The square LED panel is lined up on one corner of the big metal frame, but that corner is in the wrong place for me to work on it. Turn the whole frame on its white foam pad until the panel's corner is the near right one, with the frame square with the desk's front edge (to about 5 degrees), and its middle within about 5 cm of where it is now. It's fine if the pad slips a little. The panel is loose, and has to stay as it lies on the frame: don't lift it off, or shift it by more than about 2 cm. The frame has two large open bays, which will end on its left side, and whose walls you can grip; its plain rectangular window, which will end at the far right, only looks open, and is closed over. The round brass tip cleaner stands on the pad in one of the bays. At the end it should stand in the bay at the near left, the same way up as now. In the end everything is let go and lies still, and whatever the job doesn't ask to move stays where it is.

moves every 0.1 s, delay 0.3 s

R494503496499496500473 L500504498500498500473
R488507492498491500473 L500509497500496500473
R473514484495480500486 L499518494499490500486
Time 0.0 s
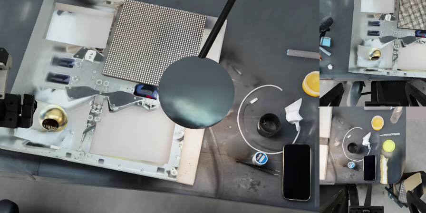C571 R604692293505590543599500489093 L426690317504589546599502488093

R460518477493470500500 L498522492500485500500
R445521473490458499500 L496527492500479500500
R439524470488451498500 L493529493501474501500
R435527471487444496500 L491531496501470501500
R435528472486441494500 L489532497501467501500
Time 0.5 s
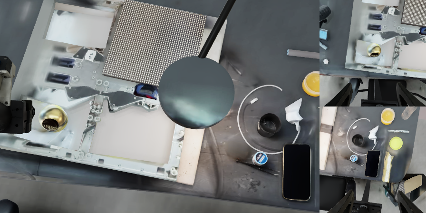C571 R597697290498592538600499507067 L426697314501591542600501496067

R436528475487439491500 L487532499501464500500
R438530478487438489500 L486532499502463500500
R441533483489437485500 L485532500502462500500
R444533486491436483500 L485533499502462500500
R446532491495436482500 L484534500501462500500
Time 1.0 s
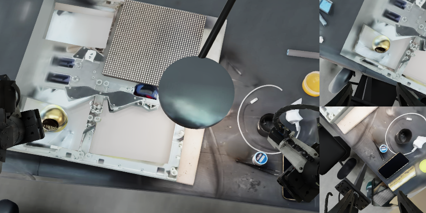C571 R566707283484598513562500578067 L424714309486593534594502533067

R447530498499436482500 L484536501500462500500
R447527506504436484500 L484537501500463500500
R446527511507436485500 L484537501501463500500
R449530516509437486500 L484536500501464500500
R450533521511438487500 L483536500501465500500
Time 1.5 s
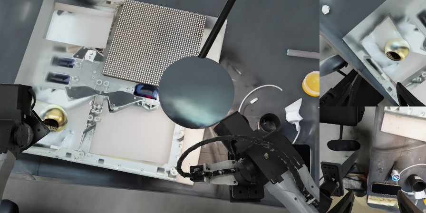C571 R541722281502600497483504599067 L420729308476594522572502570067

R455538528512441489500 L482537500501466500500
R458540533513443491500 L481537500500468500500
R466542536512450493500 L483535500500472500500
R475545534511456494500 L484532500500477501500
R485544530507470495500 L486528499501484502500
